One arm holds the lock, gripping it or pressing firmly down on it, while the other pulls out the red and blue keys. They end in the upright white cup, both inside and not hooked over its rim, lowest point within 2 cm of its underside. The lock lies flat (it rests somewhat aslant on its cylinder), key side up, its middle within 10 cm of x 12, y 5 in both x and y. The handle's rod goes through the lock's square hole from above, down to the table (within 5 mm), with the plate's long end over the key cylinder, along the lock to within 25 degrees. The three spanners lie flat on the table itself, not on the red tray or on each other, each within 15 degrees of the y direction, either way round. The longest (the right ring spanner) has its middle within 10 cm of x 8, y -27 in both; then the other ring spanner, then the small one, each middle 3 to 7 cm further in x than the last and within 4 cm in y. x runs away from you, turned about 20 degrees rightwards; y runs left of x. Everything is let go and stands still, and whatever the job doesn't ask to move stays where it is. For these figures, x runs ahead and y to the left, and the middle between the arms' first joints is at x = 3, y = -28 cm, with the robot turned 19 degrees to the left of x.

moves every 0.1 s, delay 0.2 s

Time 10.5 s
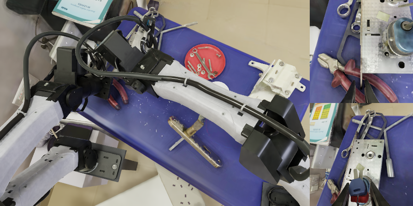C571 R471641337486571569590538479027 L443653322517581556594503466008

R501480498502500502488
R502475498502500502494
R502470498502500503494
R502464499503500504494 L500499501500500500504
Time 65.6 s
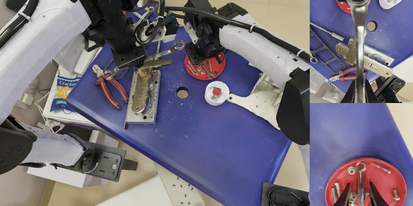C571 R520662342495597524593496537027 L475617318519598508531502405013

L515494459504518499500
R500498501 L516496459503517499500
R501498501 L517499461503517498500
R501498501 L517501462502516498500
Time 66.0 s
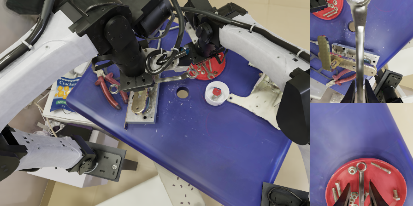C571 R520662342495597524593496537027 L481617304518598504510503401013

R500498501 L517502461502516498500
R501498501 L511499473502510497500
R501498501 L511502475501509497500
R500498502500500501500 L514506473501510498500
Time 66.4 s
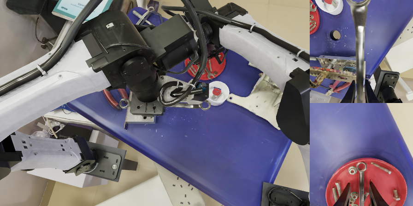C571 R520662342495597524593496537027 L487620293517599501491502400013

R500497502 L518511466501513499500
R500497502 L514509473500511499500
L514515476500510500500
L516520476500510500500
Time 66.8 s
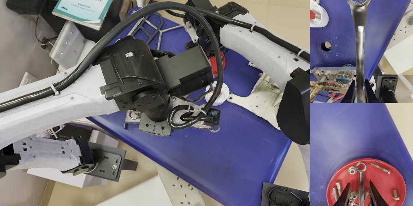C571 R520661342494597524593497537027 L493624284517598500479503402013

L518524472499512501500
R500499501 L512518477499509502500
L513520479499509501500
L515523479500510500500
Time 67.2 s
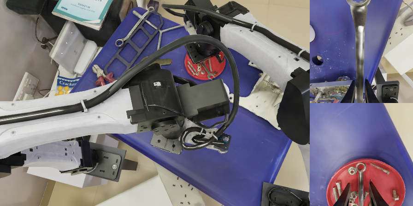C571 R520661343494597524593497537027 L500632276515599497466502406013

L517529477499511501500
R500501500 L511522481499509502500
R500501500500500501500 L510523483499508501500
R500501501 L511524483499508499500
